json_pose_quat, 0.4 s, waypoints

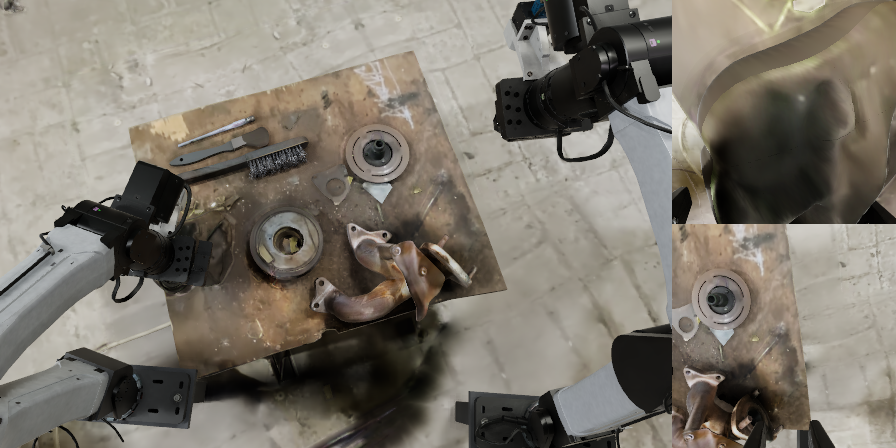R 364 -196 247, 26 14 -96, 22 -97 -9, 26. L 197 260 31, 9 0 -100, -6 -100 0, 93. Camera 30 5 844, 29 1 -96, 7 -100 1
{"right": {"position": [0.364, -0.196, 0.247], "rotation": [0.059, -0.983, -0.104, -0.137], "gripper": 0.026}, "left": {"position": [0.197, 0.260, 0.031], "rotation": [0.001, 0.999, -0.028, 0.045], "gripper": 0.093}}

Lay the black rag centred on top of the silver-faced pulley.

{"left": {"position": [0.196, 0.259, 0.028], "rotation": [0.003, 0.999, -0.030, 0.038], "gripper": 0.089}}
